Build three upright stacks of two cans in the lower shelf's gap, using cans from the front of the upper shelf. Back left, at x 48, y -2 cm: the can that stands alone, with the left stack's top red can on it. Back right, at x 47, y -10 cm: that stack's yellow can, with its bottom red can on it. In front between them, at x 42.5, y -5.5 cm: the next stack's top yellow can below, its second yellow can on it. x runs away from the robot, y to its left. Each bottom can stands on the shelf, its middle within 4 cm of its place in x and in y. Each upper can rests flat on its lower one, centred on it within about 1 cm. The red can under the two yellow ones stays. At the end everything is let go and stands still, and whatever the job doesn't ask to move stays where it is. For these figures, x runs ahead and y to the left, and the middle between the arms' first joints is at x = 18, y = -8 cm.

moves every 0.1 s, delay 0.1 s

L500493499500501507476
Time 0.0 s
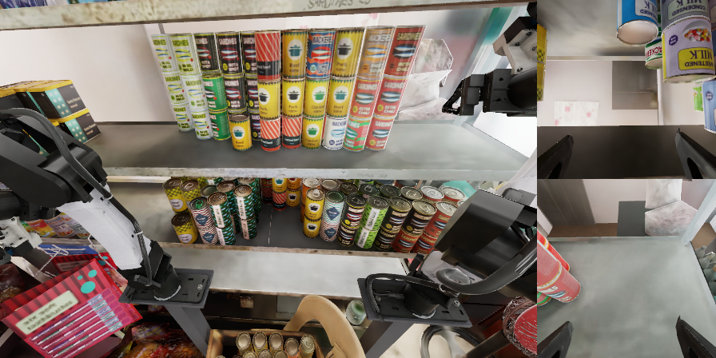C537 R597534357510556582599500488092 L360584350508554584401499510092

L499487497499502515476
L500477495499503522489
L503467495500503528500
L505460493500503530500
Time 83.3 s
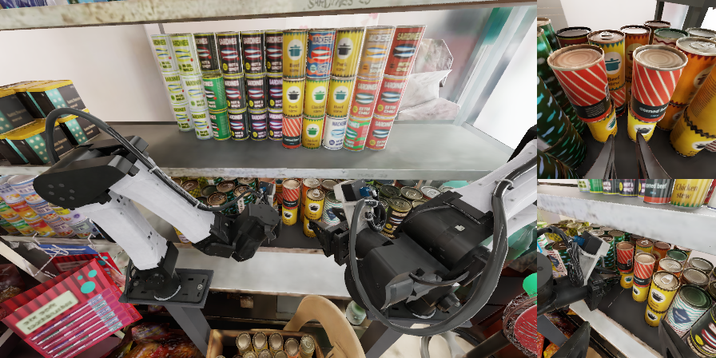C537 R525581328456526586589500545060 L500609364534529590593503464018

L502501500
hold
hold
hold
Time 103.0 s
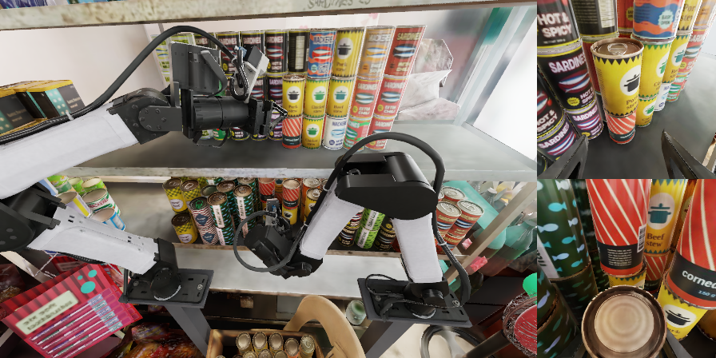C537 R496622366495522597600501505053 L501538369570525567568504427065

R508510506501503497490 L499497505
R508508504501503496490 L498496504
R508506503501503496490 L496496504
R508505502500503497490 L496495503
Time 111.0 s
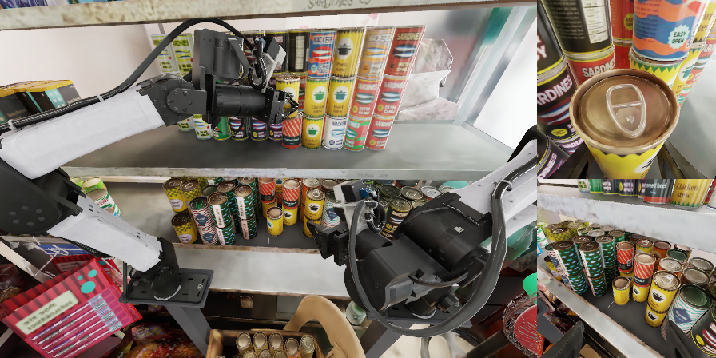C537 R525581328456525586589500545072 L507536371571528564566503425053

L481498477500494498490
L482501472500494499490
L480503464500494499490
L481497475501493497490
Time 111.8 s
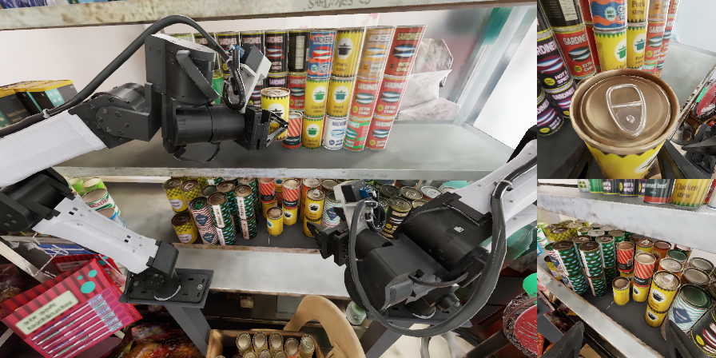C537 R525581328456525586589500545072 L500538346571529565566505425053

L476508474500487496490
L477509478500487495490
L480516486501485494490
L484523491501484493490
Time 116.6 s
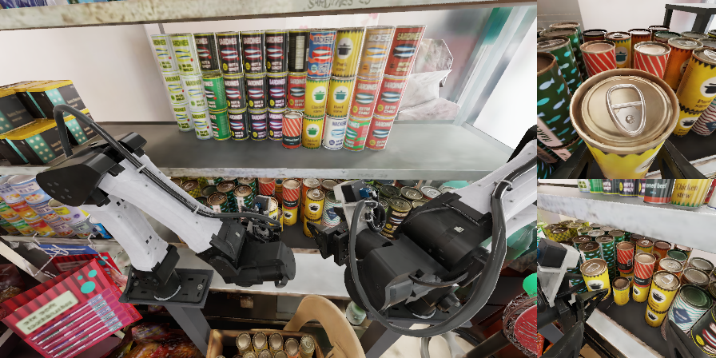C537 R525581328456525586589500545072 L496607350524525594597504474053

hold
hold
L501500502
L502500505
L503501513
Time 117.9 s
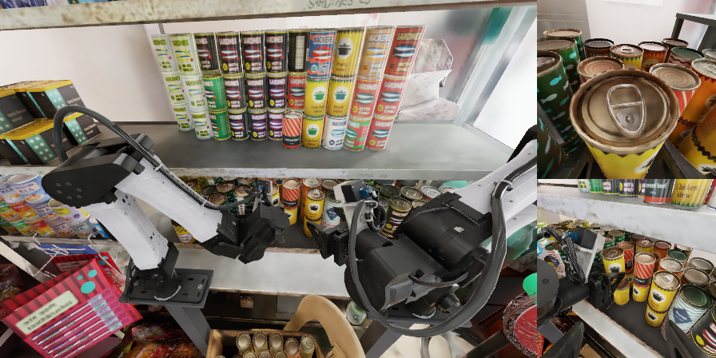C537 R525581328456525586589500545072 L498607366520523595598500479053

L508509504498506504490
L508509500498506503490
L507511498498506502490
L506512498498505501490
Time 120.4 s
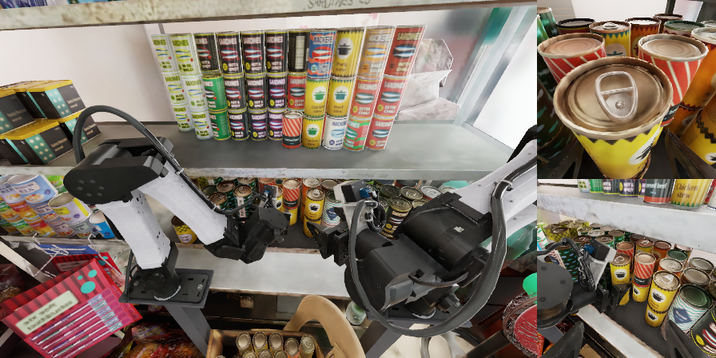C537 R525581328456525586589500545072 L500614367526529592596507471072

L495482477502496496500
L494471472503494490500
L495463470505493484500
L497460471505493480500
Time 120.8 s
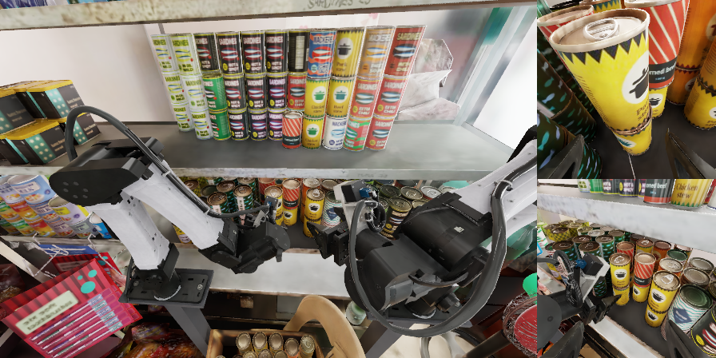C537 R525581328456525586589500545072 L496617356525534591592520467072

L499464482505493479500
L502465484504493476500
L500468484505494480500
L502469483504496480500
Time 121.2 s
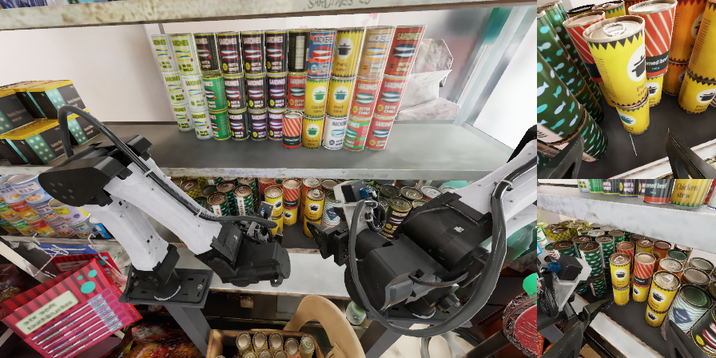C537 R525581328456525586589500545072 L492614349523534591593520469072

L505472485504496478500
L506475487504497480500
L508477489504497482500
L509477490504498483500
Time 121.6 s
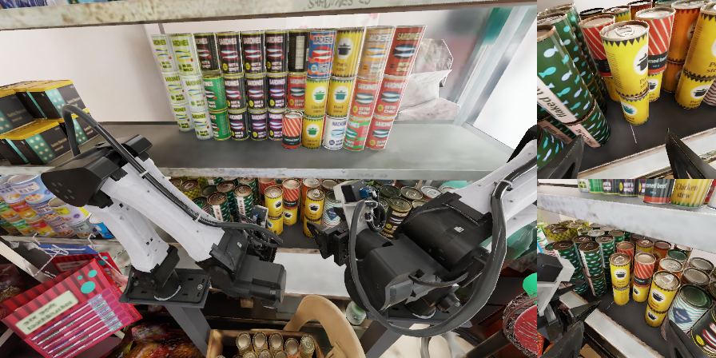C537 R525581328456525586589500545072 L490612345523533592594516471072

L510478491504499483500
L510478491504500484500
L509479490505500486500
L510479491505501487500
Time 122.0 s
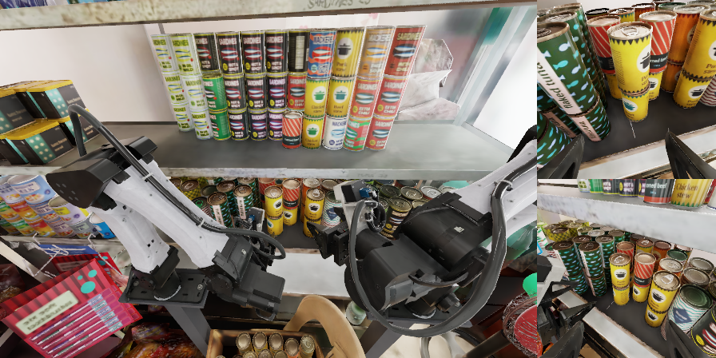C537 R525581328456525586589500545072 L489611343522532592595514472072

L513481493504501486500
L513480496504501487500
L513480496505502489500
L512481497505502491500
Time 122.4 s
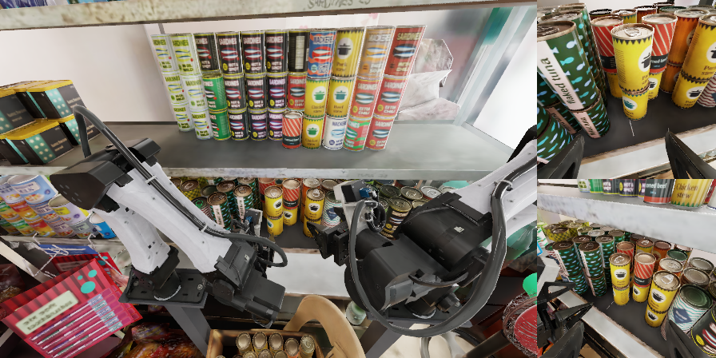C537 R525581328456525586589500545072 L489611342523532592596509473072

L512481497505502491500
L510484498505502493500
L506488499504501495500
L503492500503501497500
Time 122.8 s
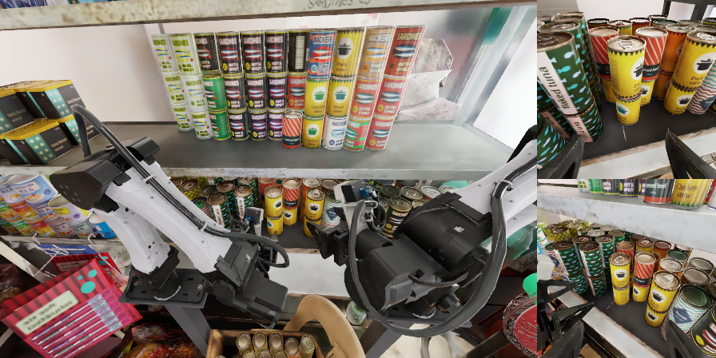C537 R525581328456525586589500545072 L491607341526527593596504472072

L502496500
hold
hold
hold
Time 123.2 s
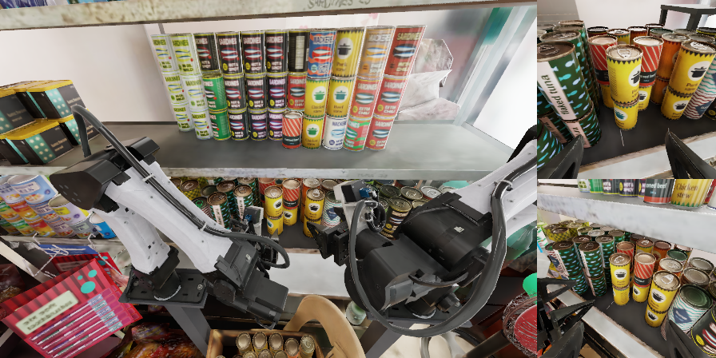C537 R525581328456525586589500545072 L492606341526525593596503472072

hold
hold
hold
hold
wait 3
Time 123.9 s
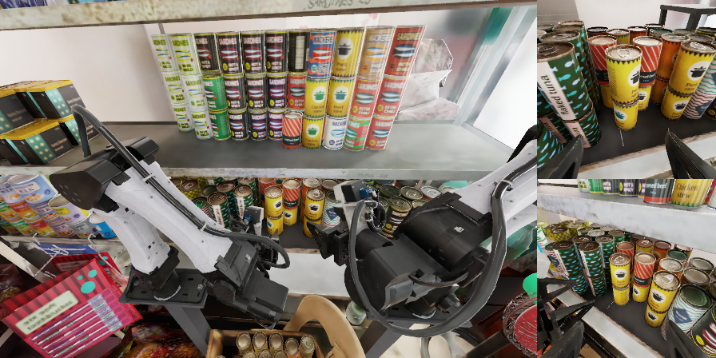C537 R525581328456525586589500545072 L492606341527525593596503472072

hold
hold
hold
hold
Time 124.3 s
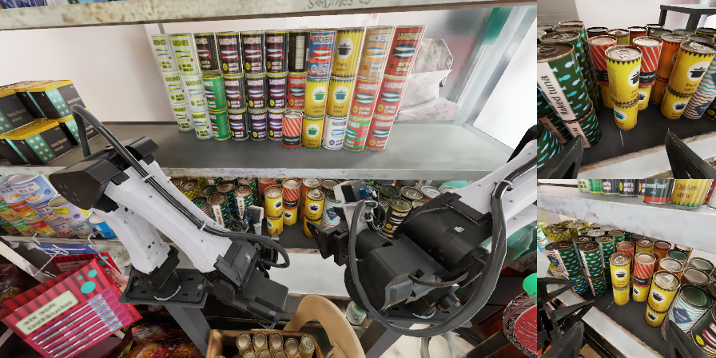C537 R525581328456525586589500545072 L492606341527525593596503472072

done
